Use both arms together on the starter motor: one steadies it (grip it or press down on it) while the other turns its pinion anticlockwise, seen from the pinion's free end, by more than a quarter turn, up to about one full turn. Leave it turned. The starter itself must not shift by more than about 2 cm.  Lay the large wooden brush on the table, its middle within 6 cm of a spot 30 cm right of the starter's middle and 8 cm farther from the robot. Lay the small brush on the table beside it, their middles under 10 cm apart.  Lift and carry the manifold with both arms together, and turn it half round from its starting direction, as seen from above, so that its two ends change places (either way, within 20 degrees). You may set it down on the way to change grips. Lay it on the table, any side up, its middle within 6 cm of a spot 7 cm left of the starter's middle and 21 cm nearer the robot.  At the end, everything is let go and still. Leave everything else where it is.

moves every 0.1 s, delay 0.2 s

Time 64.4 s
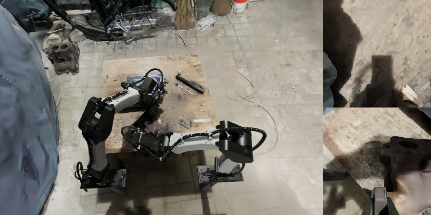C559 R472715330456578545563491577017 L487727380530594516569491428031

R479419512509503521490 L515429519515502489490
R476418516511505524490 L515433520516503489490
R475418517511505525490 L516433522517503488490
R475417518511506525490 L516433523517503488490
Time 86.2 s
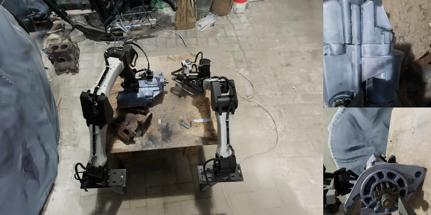C559 R511709427401508513510599512047 L464701398521598505510503401039

R498522486493493502500 L501508495495498500500
R498522486493493502500 L501508495495498499500
R498522486493493502500 L501508495495498499500
R498522486493493502500 L501508495495499500500
R498521487493494502500 L501508495495498500500
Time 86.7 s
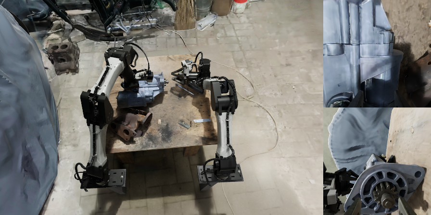C559 R511709427401508513509599512047 L465701398521598504510502401039

R499519489494495501500 L501508496495498500500
R499512492495497501500 L501508496495498500500
R499506494497498501500 L501508496495498500500
R499505495 L501508496495498500500
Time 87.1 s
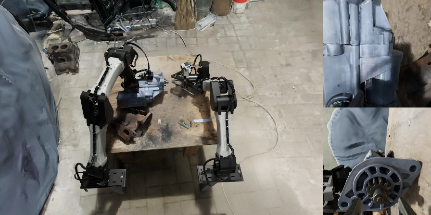C559 R511713425401507508508599508047 L465701398521598504510502401039

R499505495 L501508496495498500500
R499504495 L501507496496499500500
R499504496 L501504497
R499503496 L501500498
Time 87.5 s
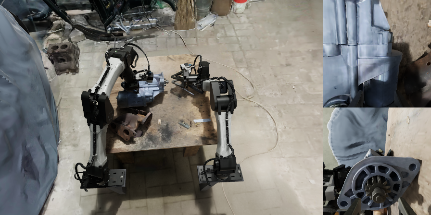C559 R511714424401507508508599507047 L465703398521598502511500401039

R499503496
R499503496
R499503496
R496503495499498500500 L501508499500499499500
R492502493499497500500 L501516499500499498500
R489502492499496500500 L501524500
R488501492499496500500 L501522504504499497500
R489501493499497500500 L502517508507499497500
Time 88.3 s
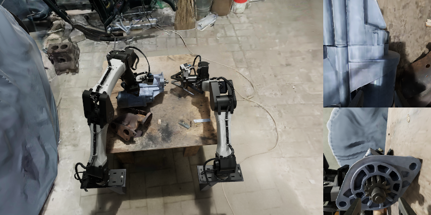C559 R510714424401507507508599507047 L465708395521598497511494401039

R491500494499497500500 L502520508506500498500
R493500495 L502525508505500499500
R496500496 L502525507
R497500497 L502528507
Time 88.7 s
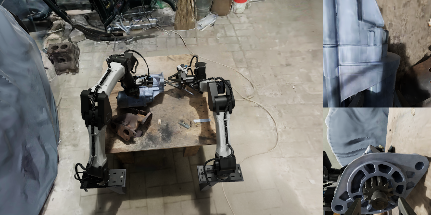C559 R506714422400507504508599507047 L464711395523597499512496401039

R497500497 L501531507
R497500497499499500500 L501534507
R496500497 L501537507
R497499497500498500500 L501539507
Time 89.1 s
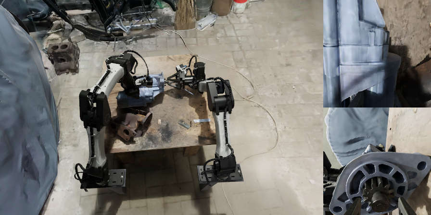C559 R505714421400507503508599507047 L464711395525597502512499401039

R497499497 L501542506
R498499498 L500543507
R498499498499499500494 L500543507499500503500
R499498499499499501494 L500543507498500504500
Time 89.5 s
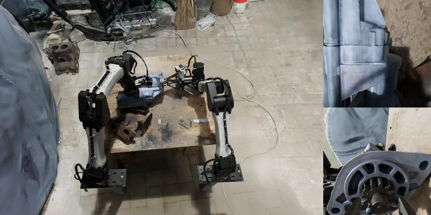C559 R504715421400507502508599507047 L464711395526596503513500401039

R499499499499499500488 L499542507498500504500
R500499499500499500488 L499542507498500504500
R500499499500499500488 L499542507498500504500
R500498499500499500488 L499542507498500504500
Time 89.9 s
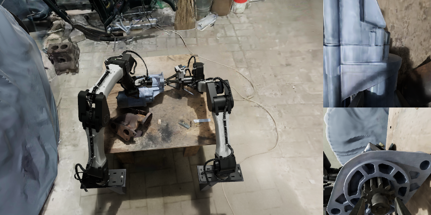C559 R504715420400507502508599507035 L464711395527596503513500401039

R500498499500499501488 L499542507498500504500
R500498499500499501488 L499542507498500504500
R500498499500499501488 L499542507498500504500
R500498499500499500494 L499542507498500504500
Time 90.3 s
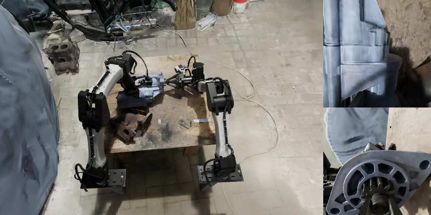C559 R504715420400508502508599507023 L464711395527596503513500401039

R500498499501499500494 L499542507498500504500
R500498499523498500494 L499542507498500504500
R500498499545496499504 L499542507498500504500
R500498499565495498500 L499542507498500504500
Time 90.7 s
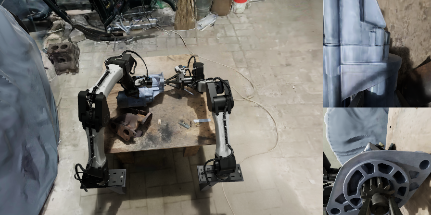C559 R504715420400508502508599507023 L464711395527596503513500401039

R500498499576494497500 L499542507498500504500
R500498499582494497500 L499542507498500504500
R500498499584493497500 L500542507498500504500
R500498499584493497500 L499542507498500504500
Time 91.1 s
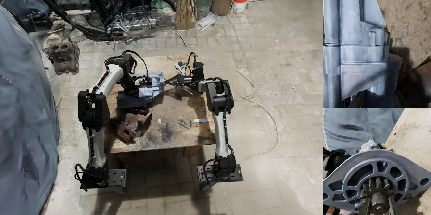C559 R504715421400508502507582557023 L464711395527596503513500401039

R500498499585493497500 L499542507498500504500
R500498499584493497500 L499542507498500504500
R500498499584493497500 L499542507498500504500
R500498499583493497500 L499542507498500504500
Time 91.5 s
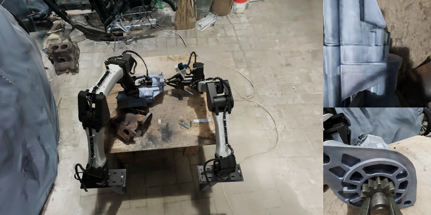C559 R504715421400508502503517598023 L464711395527596503513500401039

R499498499583493497500 L499542507498500504500
R499498499560495498500 L499542507498500504500
R499498499538497499500 L499542507498500504500
R499498499520498500504 L499542507498500504500
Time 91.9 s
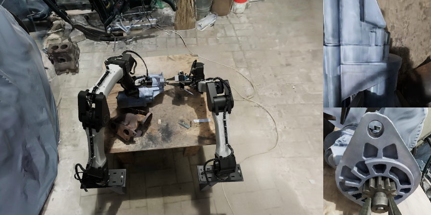C559 R504714421400508502497443582021 L464711395527596503513500401039

R499498499511499500500 L499542507498500504500
R499498499507499500500 L499542507498500504500
R499498499505499500500 L499542507498500504500
R499498499504499500500 L499542507498500504500
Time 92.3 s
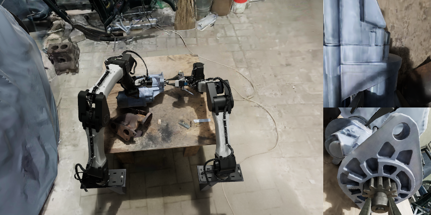C559 R504714421400508502496427569021 L464711395527596503513500401039

R499498499 L499542507498500504500
R499498499 L499542507498500504500
R499498499 L499542507498500504500
R499498499 L499542507498500504500
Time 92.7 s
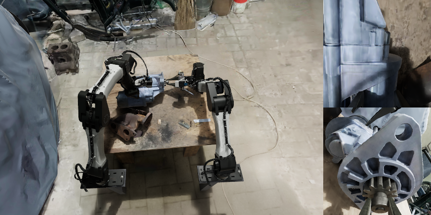C559 R504714421400508502495426567021 L464711395527596503513500401039

R499498499 L499542507498500504500
R499498499 L499542507498500504500
R499498499 L499542507498500504500
R499498499 L499542507498500504500
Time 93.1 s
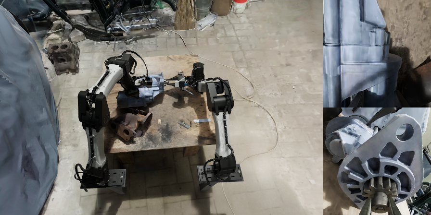C559 R504714421400508502495425566021 L464711395527596503513500401039

R499498499 L499542507498500504500
R499498499 L499542507498500504500
R499498499 L499542507498500504500
R499498499 L499542507498500504500
R499498499 L499542507498500504500
R499498499 L499542507498500504500
R499498500 L499542507498500504500
L499542507498500504500
R499498500 L499542507498500504500
R499498500 L499542507498500504500
R499498500499500500531 L499543507498500504500
R500498500499500500531 L499542507498500504500
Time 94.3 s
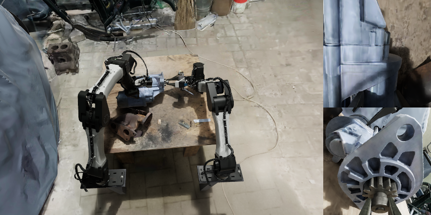C559 R504714421400508502495424565021 L464711395527596503513500401039

R500498501499500500519 L499542507498500504500
R504498503 L499542507498500504500
R505499504 L499543507498500504500
R505499504 L499542507498500504500
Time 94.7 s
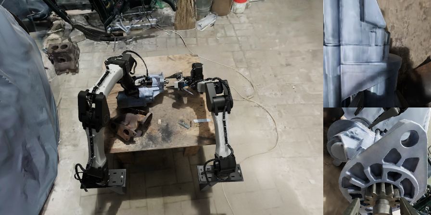C559 R502714419400507500494424565051 L464711395527596503513500401039

R508499505 L499542507498500504500
R511498506499503500500 L500542507498500504500
R519498510499505500500 L499536507499500503500
R526499513499507500500 L499529507500500503500
R532495514498508499500 L499511507503500502500
R539490515497510498500 L500494508505500501500
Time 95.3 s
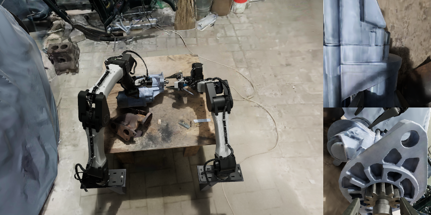C559 R503714419400507500494424565051 L464711395527596503513500401039

R539476509493510492500 L498475507508500500500
R535459503491511487500 L497456505511500499500
R531444499490511483500 L485446493514500498500
R530442495489511481500 L472441476514500498500
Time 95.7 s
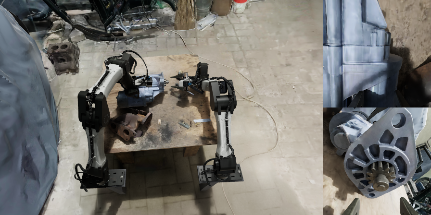C559 R511714422401510505496428569051 L465710396527596505513501401039

R529457492486511481500 L462446464514500498500
R530476489482511481500 L460456463514501498500
R528489489482510483500 L468472469511503498500
R526490490485509485500 L477482476510504498500
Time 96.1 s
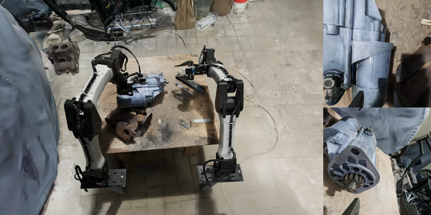C559 R516694423403523511491431572051 L457695389528595515516511402039

R522491492489508488500 L486488485508505499500
R520492494492507490500 L491489489508505499500
R517493496495506492500 L497489496508505499500
R516490499498505494500 L499490498507504499500
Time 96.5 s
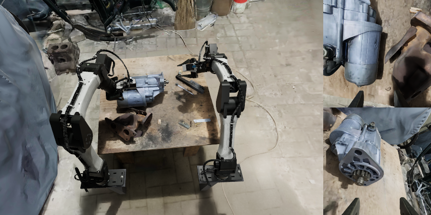C559 R520692421407535511488442580051 L449691380529594519517514402039

R515490500499505495500 L500491500507503500500
R514490501500504496500 L500492500506503500500
R514490502501504496500 L500491500506503500500
R514490502501504497500 L500491500506503500500
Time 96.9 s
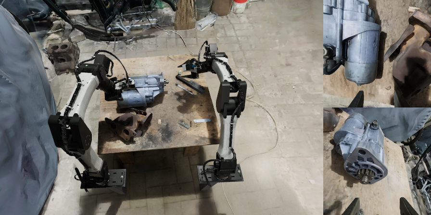C559 R520692419408539511487445582051 L448690379530594519515515402039

R514492503501504497500 L500491500506502500500
R514493502501505497500 L500491500506502500500
R514492502501505497500 L500491501507502500500
R514492502501505497500 L500491501507502500500
R514493502501505497500 L500492500506502500500
R514493502501505497500 L500492500506502500500
R514493502501505497500 L500491500506502500500
R514493502501505497500 L500491500506502500500
R514493502500505497500 L500492500506502500500
R513493503500504497500 L500492500506502500500
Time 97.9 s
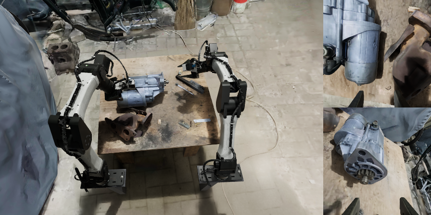C559 R520691419408539511486445582051 L448690379530594519515515402039

R508496502500503498500 L500492500506502500500
R503499502 L500492500506502500500
R502498501 L500492500506502500500
R502498501 L500492500506502500500
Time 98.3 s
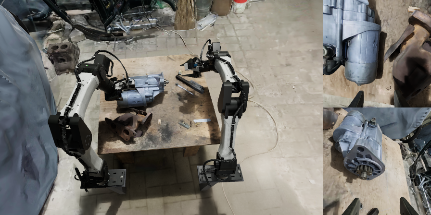C559 R523690420409540514488444582051 L448690379530594519515515402039

R502498501 L500494502505502500500
R502498501 L500497502503501500500
R502498501 L500500503
R502498501 L500501502
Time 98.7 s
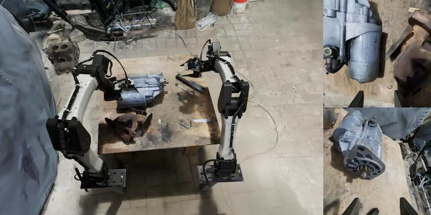C559 R523690420410540514488444582051 L448688379530593522514519403039

R502498501 L500501502
R501498501 L500500502
R501498501
R501498501
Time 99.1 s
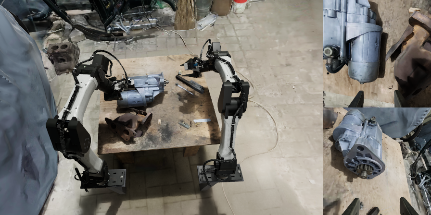C559 R523690420410541514488445583051 L448688379530593523514519403039

R501498501 L500500502
R501498501
R501498500
R501498500
R501498501
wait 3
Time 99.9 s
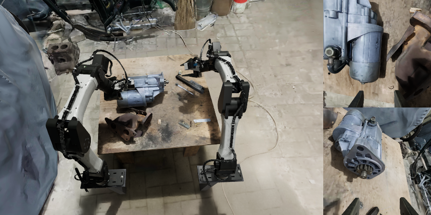C559 R523690420410541514488445583051 L448688379530592523514520403039

hold
hold
hold
hold
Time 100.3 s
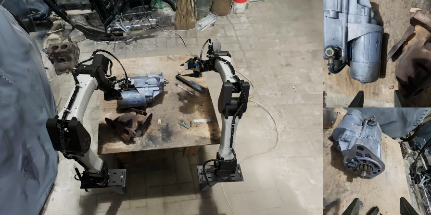C559 R524690420410541515488445583051 L448688379530592524514520403039

done
